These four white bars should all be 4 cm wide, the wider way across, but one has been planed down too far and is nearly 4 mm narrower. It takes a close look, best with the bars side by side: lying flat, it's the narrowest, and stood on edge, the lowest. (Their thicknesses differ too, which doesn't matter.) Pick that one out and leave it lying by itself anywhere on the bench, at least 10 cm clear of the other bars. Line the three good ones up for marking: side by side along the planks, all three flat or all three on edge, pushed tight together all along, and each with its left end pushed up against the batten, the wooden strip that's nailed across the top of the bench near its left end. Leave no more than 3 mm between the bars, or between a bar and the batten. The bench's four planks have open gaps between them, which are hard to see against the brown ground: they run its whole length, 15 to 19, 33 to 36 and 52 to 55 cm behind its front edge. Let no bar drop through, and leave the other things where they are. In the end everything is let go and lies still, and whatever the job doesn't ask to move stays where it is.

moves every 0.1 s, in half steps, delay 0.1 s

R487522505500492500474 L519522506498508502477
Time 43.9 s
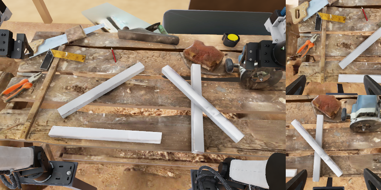C557 R583599342502589546600501494094 L405598353504588548600499493094

R475544509500482500474 L541542514496518502477
R465560512502474500486 L558560520496526504488
R468534513508474499500 L544538519502520504500
R466522519516472500500 L542534522506520505500
R463524522518470500500 L544534525508522505500
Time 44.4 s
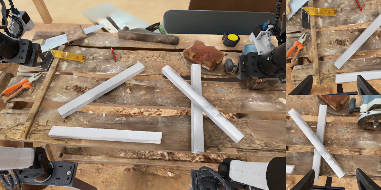C557 R580611342497591541600502502069 L413609355510591541598498482072

R454540521516466502500 L556546526505526507500
R462528520514472501500 L544532521506522505500
R463526522514472499500 L544530525506522505500
R461528524516470500500 L545538527504524504500
R456542521514466501500 L557556528501530506500
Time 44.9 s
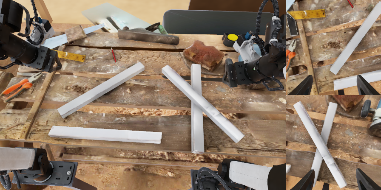C557 R574621345491591541598502517069 L423617358514591540595499468072

R462528518514472501500 L546548525499524506500
R461526522516470502500 L545548527501524506500
R459528524516468502500 L549546529504526504500
R453542523514464503500 L559558528499530506500
R462530520512470503500 L546548523500524504500
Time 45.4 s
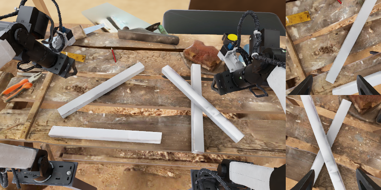C557 R568632347484590540594503533069 L433628361518592534589500454072

R463534522512470503500 L546548525502524504500
R461544524512470503500 L550550525502526504500
R456562521508466505500 L562560527500530504500
R462548520506470505500 L550552521500526504500
R465544523508472505500 L546552519500526504500
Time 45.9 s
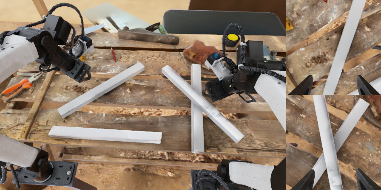C557 R562642348477589539588503547069 L443639365520594529581501441072

R467546523512472503500 L550554519500528502500
R464560516508472505500 L558562520498530502500
R468550513506476505500 L551556515496528502500
R476524514508482505500 L539550510498524500500
R482504514510486503500 L531542507498520498500
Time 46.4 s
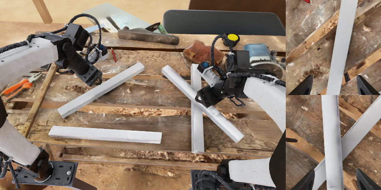C557 R559653350472589536582503557069 L450650369521595524571502430072

R485496510508490503500 L530540505498518496500
R485500505504492504500 L530540499496518496500
R484500500502492504500 L528536497496518496500
R486502499502492504500 L527530495496516496500
R488502499502494504500 L525526495496514496500
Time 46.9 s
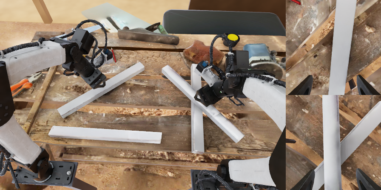C557 R558653352470587538580501560069 L453656371521595523567503425072

R492504497 L525526493496512496500
R494502499 L523526492494512495500
L523526492494512495500
L519522492494512495500
L519516490494510495500
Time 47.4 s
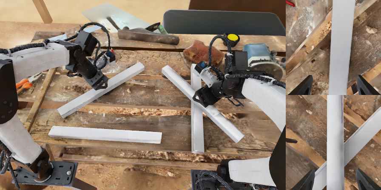C557 R557653352468587538579502562069 L455659371522595522564503423072

L517512488494510495500
L515512488494508495500
L515512488494508495500
L515512488494508495500
L513510487494506497500
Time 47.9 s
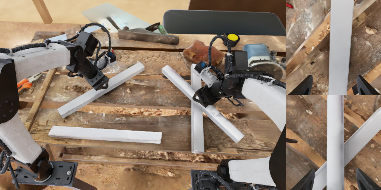C557 R557653352468587538579502562069 L456660371523595522563503422072

L509506491496504498500
L503502494
hold
hold
hold
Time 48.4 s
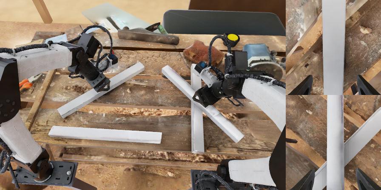C557 R557653352468587538579502562069 L457662370525595519561500420072

hold
R502516500 L498514502
R502528502 L498526504
R500532502 L499530506
R500528502 L499530508
R501520506 L501524510
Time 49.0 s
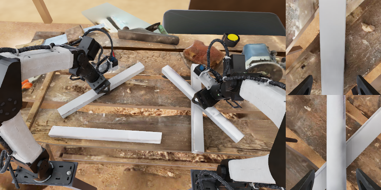C557 R557657351468587537579503562069 L457665369524595518561499420072

R501518506 L501520510
R500520504 L499518510
R500518504 L499518508
R500518502 L499520506
R500516504 L499518506
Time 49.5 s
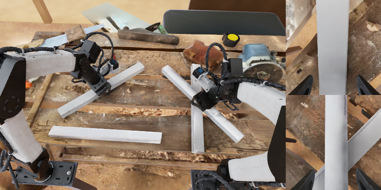C557 R556661352468587537579502562069 L457669369525595518561500420072

R502510502 L499512508
R502506502 L499506508
L499502508
L497502506
L498502504
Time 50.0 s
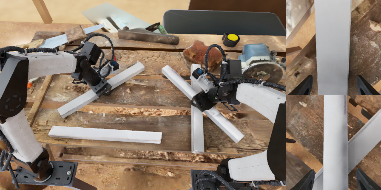C557 R556663352468587538578502562069 L457671370525595519561500420072

L498502504
L498502504
hold
hold
hold
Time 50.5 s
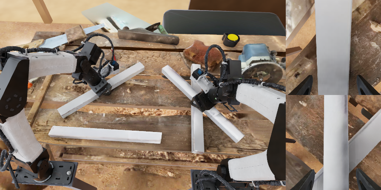C557 R556663352468587538578502562069 L457671370525595519561500420072

hold
hold
R500500500498500500460 L500500500500500500460
R500500500498500500460 L500500500500500500460
R500500500498500500460 L500500500500500500460
R500500500500500500464 L500500500500500500460
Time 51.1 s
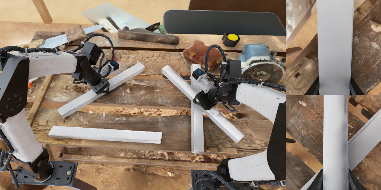C557 R556663352468587538579502562037 L457671370525595519561500420040

R500500500500500500464 L500500500500500500460
R500500500500500500464 L500500500500500500460
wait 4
R526470497 L495460485
R551442491 L489418471
R574416488 L484382456500502500490
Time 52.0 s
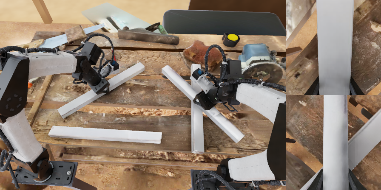C557 R558663351468587537579502562037 L457671370525595519560500420040

R582394488 L483350450
R573394492510492501490 L488356463506516497490
R568404485512488503490 L493378471509526495490
R550426481510488503490 L495412473504530496490
R550442479508486505490 L490434461502534496490
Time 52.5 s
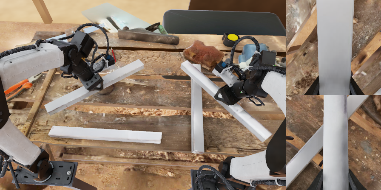C557 R575653350472589536582502557037 L455655363524596516556500417040

R556450482510486505490 L488438457505536494490
R554456486510488505490 L492436461507534493490
R562466488510490505490 L493440455507536491490
R562470488508488505490 L491454447505540490490
R555472490507488507490 L490462447503536492490
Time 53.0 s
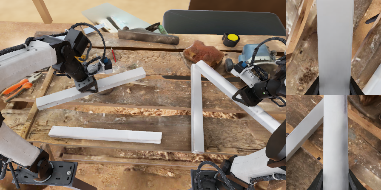C557 R591649346473589537581501558037 L452650356527596509537499407040

R562478488510490505490 L486468438503538492490
R560482488510490505490 L487470436503542492490
R547484489509490507490 L490470443503536492490
R543502492510490505490 L490480443501538492490
R537518494509490507490 L492490443501542492490
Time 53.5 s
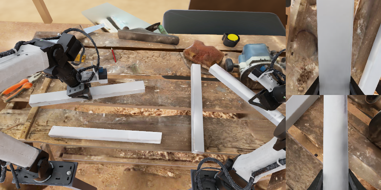C557 R605650344473589536581501559037 L449649348528596503517498401040

R526516497509492507490 L493492449499536492490
R518532504512494505490 L496512457501530492490
R509538513514496501490 L499524468501524490490
R501544512514496501490 L501532474503518490490
R497542510512498503490 L505528492507512491490
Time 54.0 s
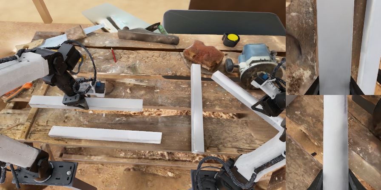C557 R611659342471589535579502561037 L447655340528596494497495400040

R499526510512498503490 L512522505509506489490
R501514512514498501490 L513520509507504489490
R501508512512498503490 L511518507505502490490
R497506510512498505490 L512514505503500490490
R495502508509500507490 L510510503503500492490
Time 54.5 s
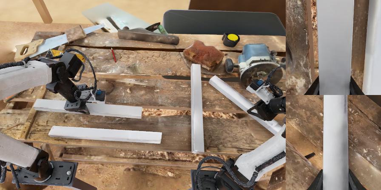C557 R612667342472589535579501562037 L446663339529596495492497400040

R493502505510500505490 L510506503501500492490
R494502501508500505490 L510506501501500492490
R494504501506500505490 L508508499501500492490
R496504500506500505490 L508506497499500492490
R496504500504500504490 L508500499499500492490
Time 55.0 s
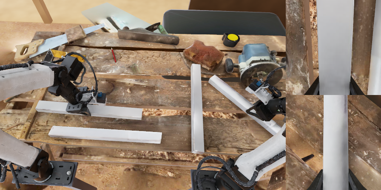C557 R611669343471588537579499562037 L446668339529596496491498400040

R494502497504500504490 L510494501499498492490
R496500498 L508490499501498492490
R494498495 L508488497499498492490
R496498496 L509488495499498492490
R496498496 L509486495499498492490
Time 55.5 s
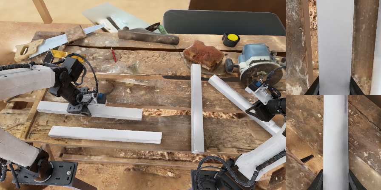C557 R611670344471588538578499562037 L447669340529596496491499400040

R496498496 L506488497499498494490
R496498498 L504488496
R496496500 L502490498
R496496500 L500490498
R496496500 L500492498
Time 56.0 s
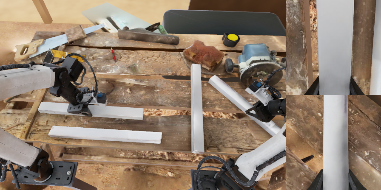C557 R611670343471588538579499562037 L448668339532595495491498400040

R496496500 L498494498
R494496501 L498496498
R494496501
R496496502
R496498500
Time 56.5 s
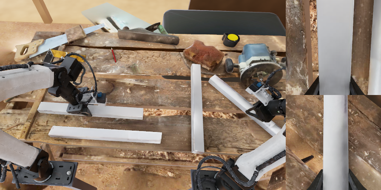C557 R611670343470587539578499562037 L448667339532595495491498400040

R496498500
hold
hold
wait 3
L500508504
L498518504
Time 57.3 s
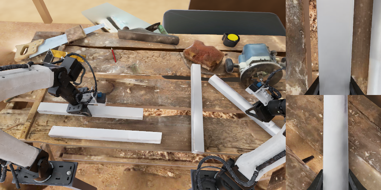C557 R611670343470587539578500562037 L447667339532595495492497400040

L496522504
L492524503
L486524503
L482524498
L480522496
L486522495500508500490
